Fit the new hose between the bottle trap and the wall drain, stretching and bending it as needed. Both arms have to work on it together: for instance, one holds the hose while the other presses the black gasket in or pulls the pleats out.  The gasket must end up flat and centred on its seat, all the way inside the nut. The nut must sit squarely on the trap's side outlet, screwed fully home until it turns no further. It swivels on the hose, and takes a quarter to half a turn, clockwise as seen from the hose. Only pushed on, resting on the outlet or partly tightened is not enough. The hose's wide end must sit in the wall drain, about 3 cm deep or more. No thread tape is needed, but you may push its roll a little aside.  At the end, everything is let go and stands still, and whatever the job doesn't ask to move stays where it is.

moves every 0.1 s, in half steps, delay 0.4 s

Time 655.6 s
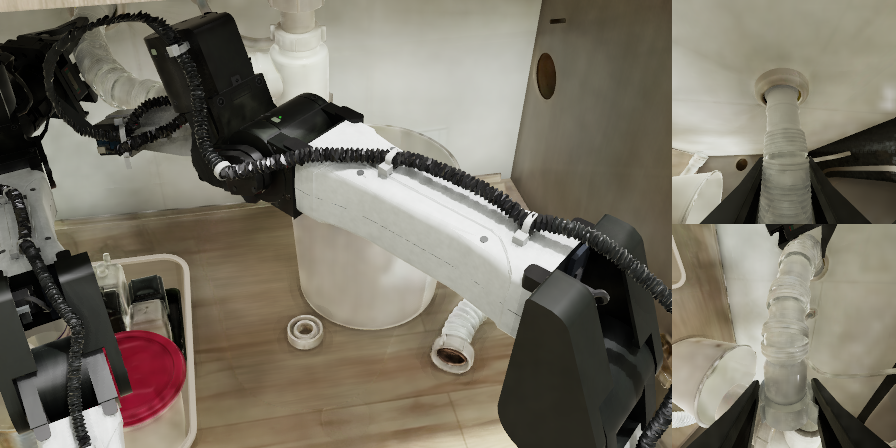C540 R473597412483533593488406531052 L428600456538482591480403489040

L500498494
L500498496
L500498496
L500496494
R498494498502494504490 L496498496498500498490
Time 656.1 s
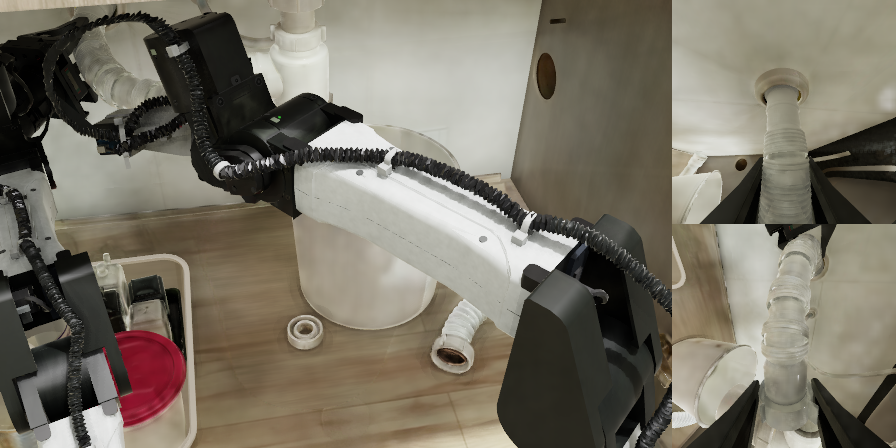C540 R473597412483533593488406531052 L428600456538482591480403489040

R494488494506488506490 L494498496498498498490
R493484489507484511490 L490498495496496498490
R491480487509478515490 L488496497496494498490
R489470483509472515490 L486496497494492498490
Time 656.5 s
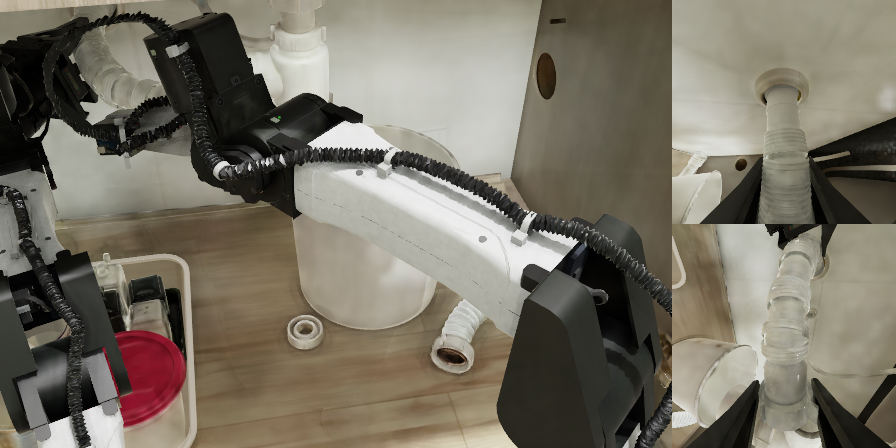C540 R473597412483533593488406531052 L428600456538482591480403489040

R487460481509468517490 L484496497494492498490
R486454477509464515490 L484496497494492498490
R486446475507462513490 L486496497494492498490
R486440473507458513490 L486496497494492498490
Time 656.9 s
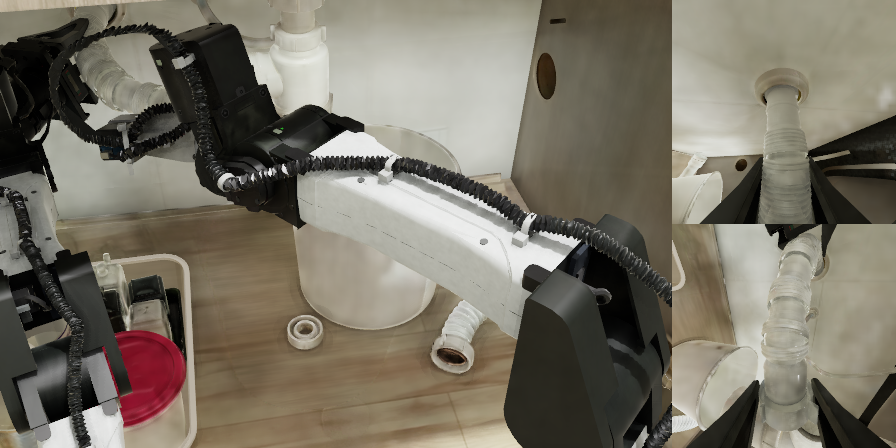C540 R473599413481531593490405530052 L428600456538481591480403488040

R488434471507458513490 L486496497494492498490
R488436471509462513490 L486496499496494498490
R490438471509468513490 L488498499496494500490
R492440471509472511490 L490498499496494500490
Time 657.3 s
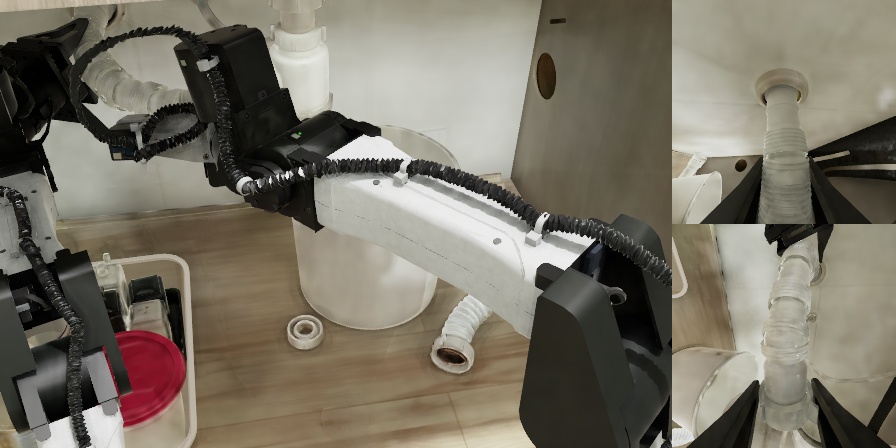C540 R473599413473531591491405530052 L428600456537481591480403488040

R494440471509474511490 L490498501496494500490
R494442471511476511490 L490500501498494500490
R494442471511478509490 L490500501
R494444473509480509490 L490500501
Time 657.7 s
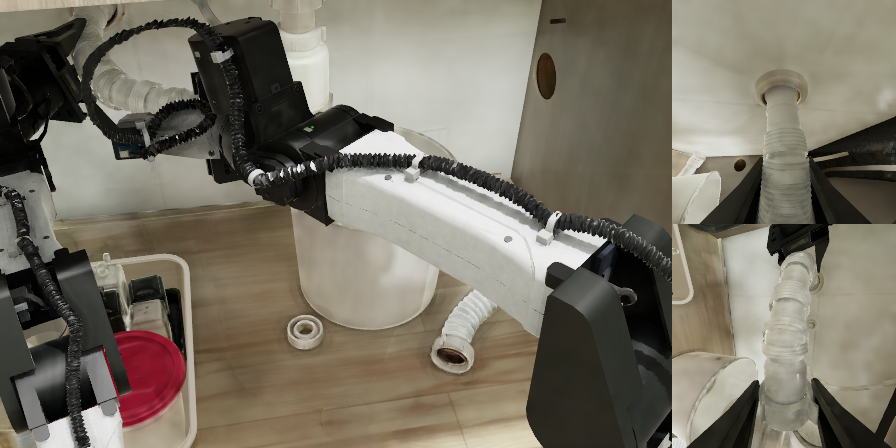C540 R472598413468531589491405530052 L427600455537482591479403489040

R496448474508482507490 L490500501
R496454476508486507490 L492502501
R494462475506490506490 L492502501
R492470479504494506490 L492502503504496502490
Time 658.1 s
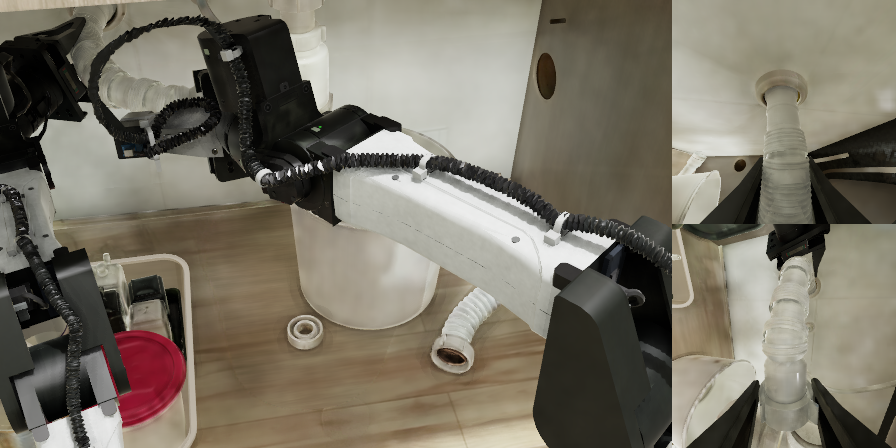C540 R472597413463530588490405529052 L427600455536483592478403491040

R491480485502496506490 L490504503504496502490
R491488491 L492504503504496502490
R491492491 L492504503504496502490
R492492493 L490504503504496502490
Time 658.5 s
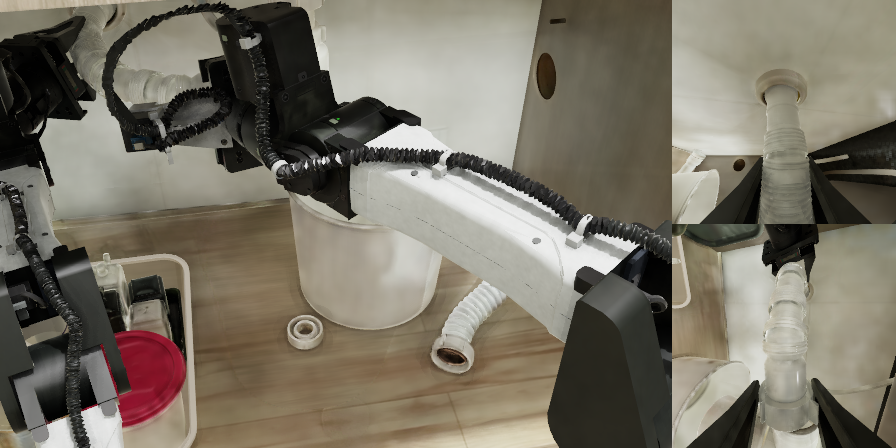C540 R474593412459528587490404526052 L427599455536484592478403492040

R492492493 L492504503504496502490
R492494493 L492504503504496504490
R492494493 L492504503504496504490
R492494495 L492504503504496504490
R494496496 L492504503506496504490
R496496498 L492504503506496504490
R496496500 L492504503506496504490
L490504503506496504490
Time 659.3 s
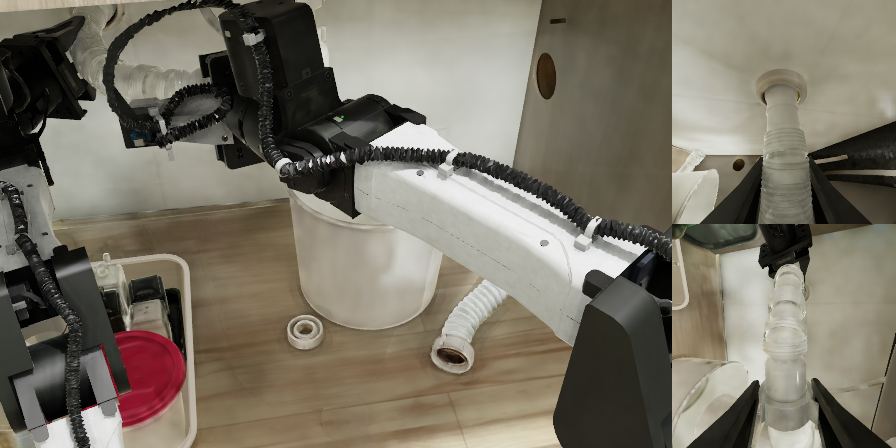C540 R473592411458527587491404525052 L427599455536484592477403492040

L492504503506496504490
R498498504 L492504503506496504490
R500498506 L492504503506496504490
R499496510 L492504503506496504490
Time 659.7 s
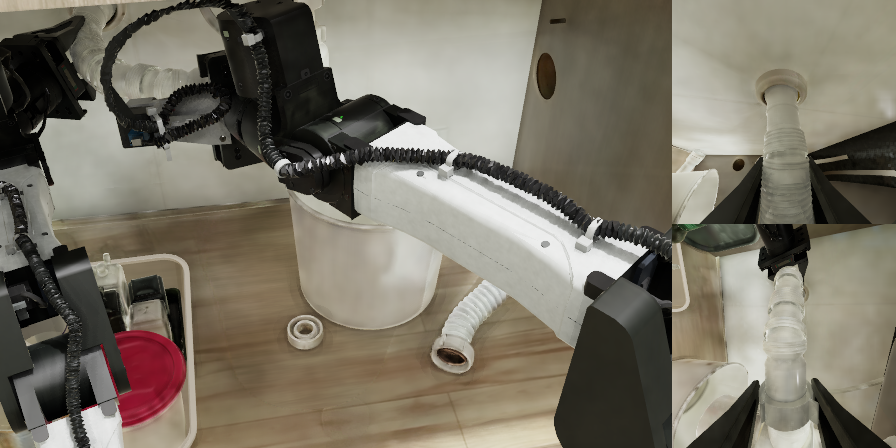C540 R473592411458527587491404526052 L427599455536484592477403492040

R499496512 L492504503506496504490
R499498512 L492504503506496504490
R501504512 L492504503506496504490
R501508512 L492504503506496504490
R501508512 L492504503506496504490
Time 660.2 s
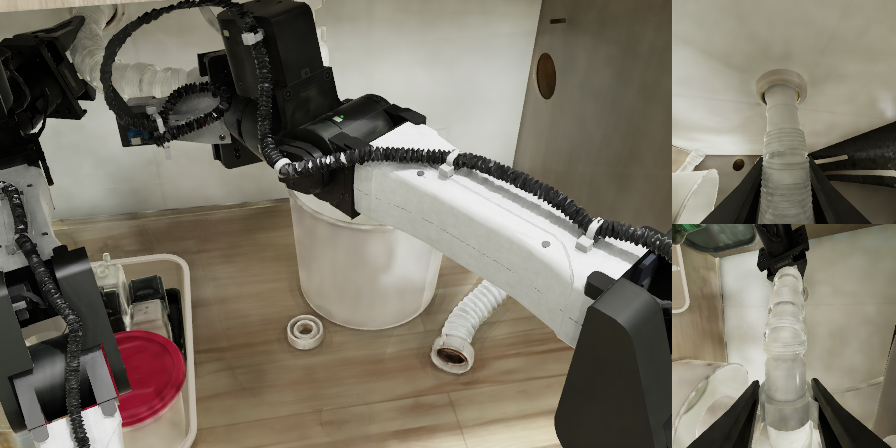C540 R473591411457526587492404525052 L427599455536484592477403492040

R501508512 L492504503506496504490
R501508512 L492504503506496504490
R501508512 L492504503506496504490
R501512512 L492504503506496504490
R501514512 L492504503506496504490
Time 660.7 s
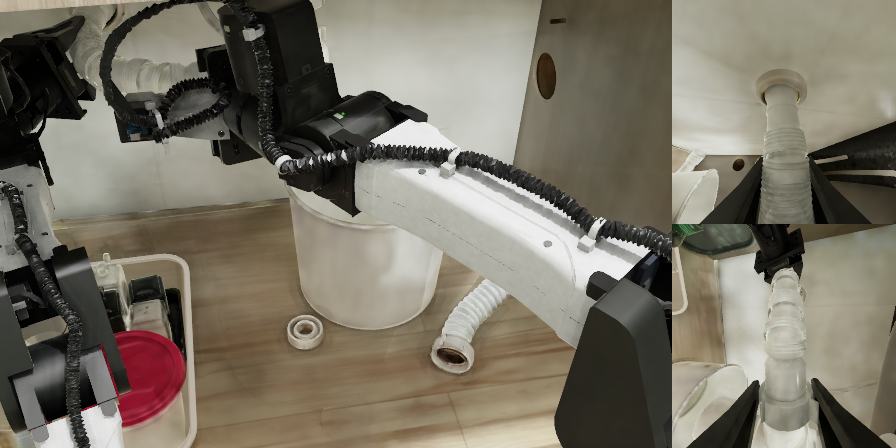C540 R473590410457526586493403525052 L427599455536484592477403492040

R501516512 L492504503504496504490
R501516512 L492504503504496504490
R501516510 L492504503504496502490
R499516508 L492504503506496504490
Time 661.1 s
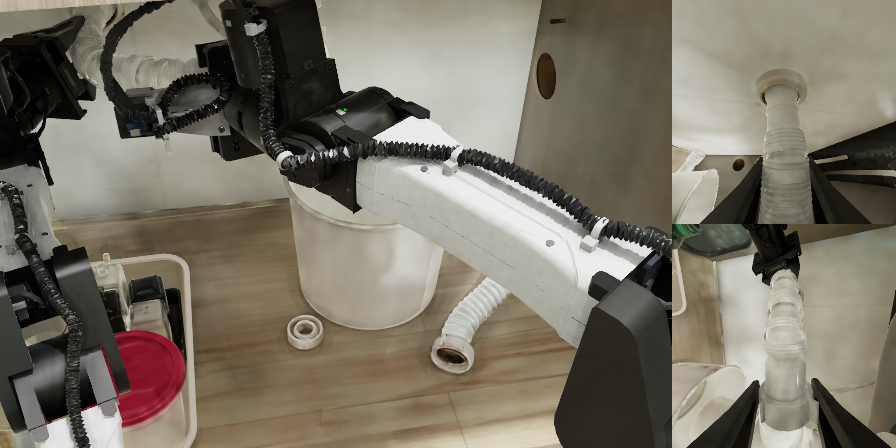C540 R472589411456525586493403525052 L427599455536484592477403492040

R499518508 L492504503504496504490
R497518508 L494504504504496502490
R497518508498502496534 L493506508504494502490
R498516506498502496534 L493506512504492502490
R500516506500502496529 L493506514502492502490
R504534502495502488500 L493500514500490498490
R504534502495502488500 L491500515500490498490
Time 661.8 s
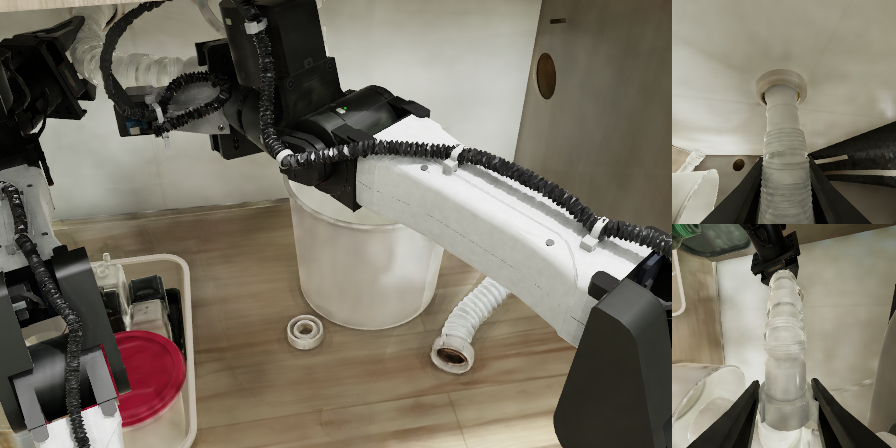C540 R472588411456525586494403525056 L427599455536484592478403492040

R504536502495502488500 L493498514498490498490
R504538500493502485500 L493498512498492496490
R504538500493500485500 L493498510496492496490
R506536500495500488500 L493498508496494496490
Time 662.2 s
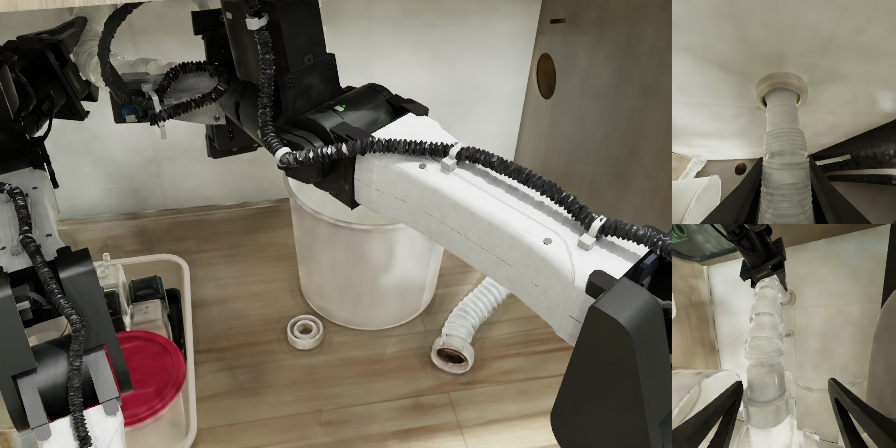C540 R472585411455521587498403522085 L427600456534482592480403489040

R506534500495502488500 L494498506496494496490
R504528498495500490500 L494498506496494496490
R504512498496502494500 L496498506496494496490
R506506498 L494498504496496496490
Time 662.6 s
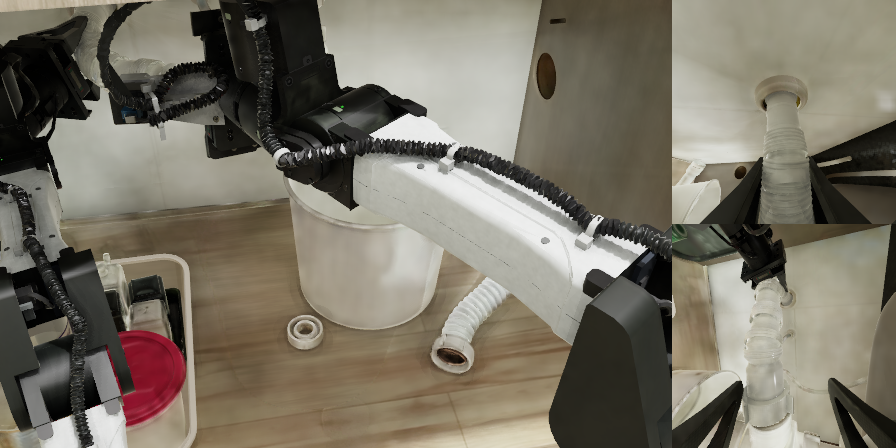C540 R471587412455521587497403522085 L427600457533482593481403488040

R504502498 L494498502496496496490
L496498502
L496498500
L496498500
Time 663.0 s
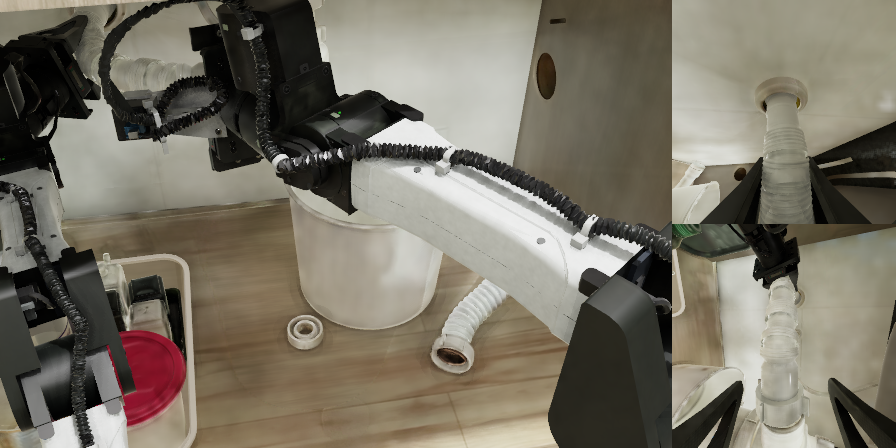C540 R472590411456525586492403525085 L427600458531482593481403488040

L496500500
R500496500
R500496500
R500496500
